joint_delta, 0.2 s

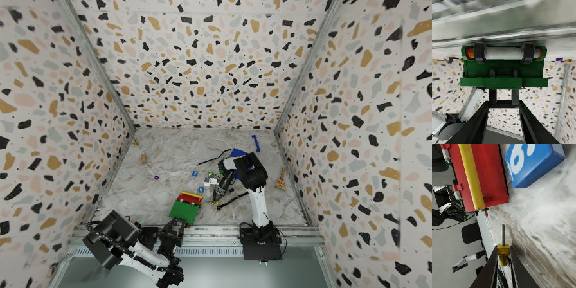R joints 27 126 70 -74 -51 -47, 166 -76 22, -70 51 -50, 41 -29 -86, 18. L joints -123 103 43 -74 -64 42, 46 94 87, 92 -23 -31, 24 97 -2, 47. Camera -133 -52 872, 64 -3 -76, 0 -100 4

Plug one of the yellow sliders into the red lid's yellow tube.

R483534510437388379482 L500500500500500500455
